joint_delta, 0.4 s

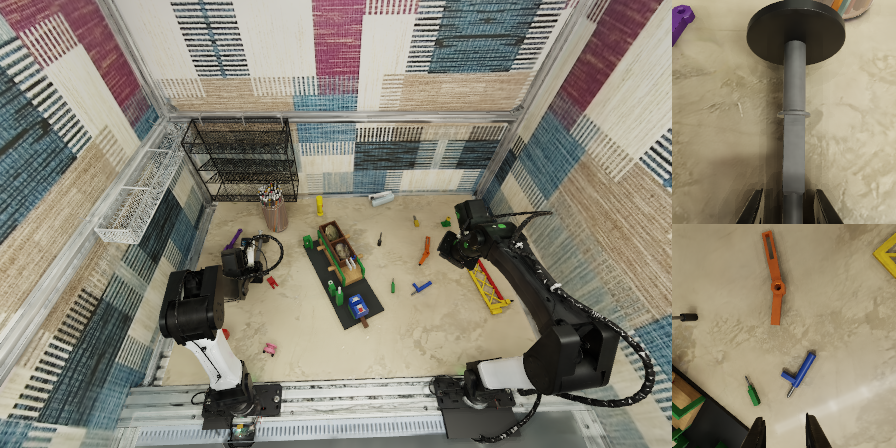R joints 6 80 72 -58 0 40, 323 -272 184, 38 4 -92, -52 -82 -25, 25. L joints 8 104 37 25 10 7, 411 335 14, 73 -7 -67, -7 -100 2, 31. Camera -111 61 889, 62 -2 -78, -3 -100 0

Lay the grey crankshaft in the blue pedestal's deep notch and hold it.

R500500500500500500501 L491527528521497497499
